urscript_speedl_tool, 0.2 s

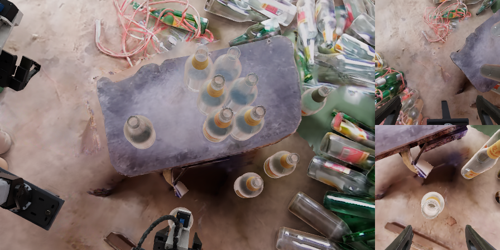R -15 1026 -64, 16 83 53, 97 -4 -24, 66. L -345 765 294, 21 89 40, 89 0 -46, 93. Camera 1078, 0 98 20, 100 0 0

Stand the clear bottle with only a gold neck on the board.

speedl(in_tool([-0.011, 0.003, 0.107, -0.01, -0.02, -0.02]), a=5) # right
rq_move(72) # right
speedl(in_tool([0.000, 0.000, 0.000, 0.00, 0.00, 0.00]), a=5) # left
rq_move(0) # left
